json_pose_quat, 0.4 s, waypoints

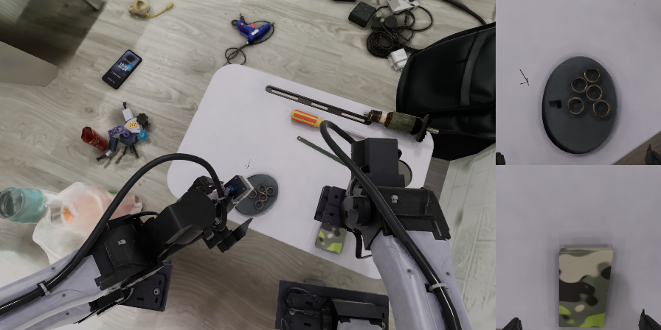R 205 -221 85, 8 -2 -100, -18 -98 1, 73. L 197 0 84, 45 -47 -76, -72 -69 0, 91. Camera 141 -76 667, 23 9 -97, 12 -99 -6
{"right": {"position": [0.205, -0.221, 0.085], "rotation": [0.008, 0.995, -0.091, 0.043], "gripper": 0.073}, "left": {"position": [0.197, 0.000, 0.084], "rotation": [0.135, 0.862, -0.369, 0.320], "gripper": 0.091}}

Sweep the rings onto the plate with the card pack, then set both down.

{"done": true}
